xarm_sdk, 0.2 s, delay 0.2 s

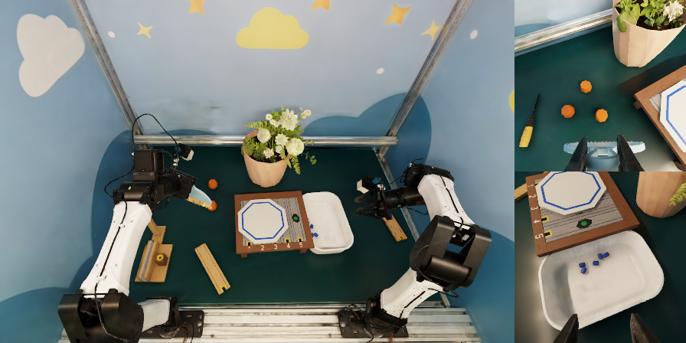R 315 -294 187, 19 72 -67, 97 -26 -1, 48. L 360 261 263, 69 -32 -65, -41 -91 0, 24. Camera -125 58 890, 64 -1 -77, 0 -100 2
right.set_servo_cartesian([314.8, -294.0, 187.1, -179.4, -47.8, 74.6])
right.set_gripper_position(438)
left.set_servo_cartesian([360.5, 260.9, 262.7, 179.6, -49.7, -24.0])
left.set_gripper_position(225)

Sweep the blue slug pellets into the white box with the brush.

right.set_servo_cartesian([314.7, -293.8, 187.1, -179.3, -47.9, 74.5])
right.set_gripper_position(447)
left.set_servo_cartesian([364.5, 316.2, 248.0, 181.5, -49.2, -16.8])
left.set_gripper_position(0)
